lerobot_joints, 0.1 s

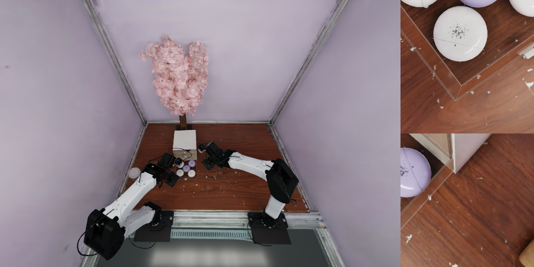R joints 48 103 71 -28 5 1, 304 16 100, 40 32 -86, 70 -71 6, 54. L joints -23 60 42 -55 -1 11, 191 227 100, 27 -9 -96, -55 -83 -8, 54. Camera -116 50 876, 64 2 -77, 1 -100 -1
{"right_j1.pos": 48.0, "right_j2.pos": 102.5, "right_j3.pos": 71.5, "right_j4.pos": -27.7, "right_j5.pos": 4.8, "right_j6.pos": 1.1, "right_grip.pos": 62, "left_j1.pos": -23.3, "left_j2.pos": 59.8, "left_j3.pos": 41.5, "left_j4.pos": -55.2, "left_j5.pos": -1.3, "left_j6.pos": 11.4, "left_grip.pos": 62}

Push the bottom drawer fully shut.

{"right_j1.pos": 46.7, "right_j2.pos": 97.8, "right_j3.pos": 63.7, "right_j4.pos": -15.9, "right_j5.pos": 14.4, "right_j6.pos": 10.5, "right_grip.pos": 60, "left_j1.pos": -40.2, "left_j2.pos": 54.3, "left_j3.pos": 33.1, "left_j4.pos": -44.5, "left_j5.pos": -16.2, "left_j6.pos": -16.8, "left_grip.pos": 62}
